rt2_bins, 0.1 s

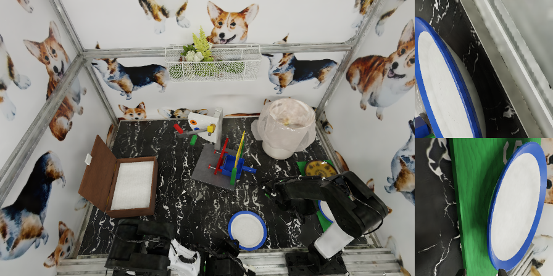R 182 -353 47, 7 -80 -60, 0 -60 80, 22. L 73 -31 25, 58 -56 -59, -40 43 -81, 4. Camera -128 69 894, 63 -1 -77, -3 -100 -1

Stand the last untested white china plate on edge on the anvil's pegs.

0 128 128 128 128 128 128 193 128 128 128 128 128 128 255
